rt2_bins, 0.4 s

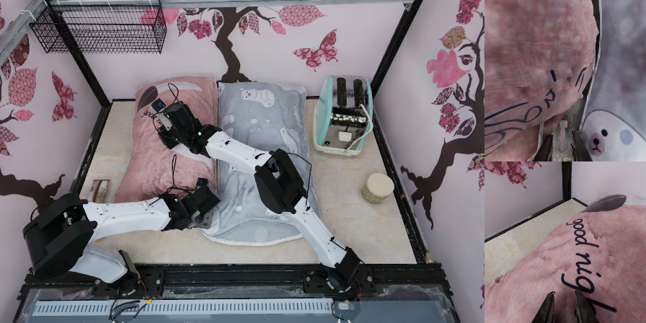R 447 228 164, 57 68 -47, 77 -64 0, 20. L 201 103 22, 44 -8 -90, -19 -98 -1, 19. Camera -175 -39 869, 57 1 -82, -1 -100 -2

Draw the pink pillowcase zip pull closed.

0 130 133 134 138 119 130 200 128 128 128 129 127 128 255
